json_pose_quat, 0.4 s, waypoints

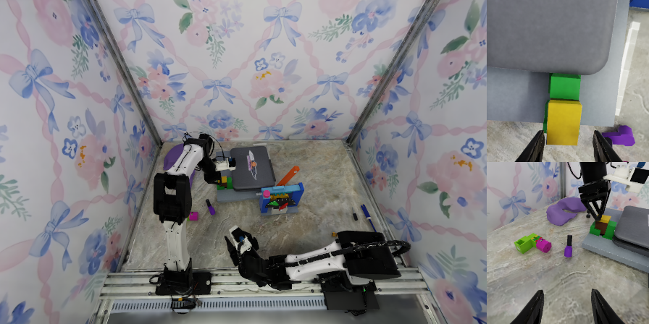R 134 121 152, 79 54 -28, 57 -82 2, 48. L 409 192 111, 1 -35 -94, -98 -17 5, 47. Camera -116 85 900, 62 -1 -78, -1 -100 0
{"right": {"position": [0.134, 0.121, 0.152], "rotation": [0.173, -0.761, -0.244, -0.576], "gripper": 0.048}, "left": {"position": [0.409, 0.192, 0.111], "rotation": [0.131, 0.756, -0.631, 0.118], "gripper": 0.047}}

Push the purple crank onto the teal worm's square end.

{"right": {"rotation": [0.172, -0.761, -0.243, -0.577], "gripper": 0.049}, "left": {"position": [0.393, 0.203, 0.133], "rotation": [0.100, 0.845, -0.515, 0.100], "gripper": 0.048}}
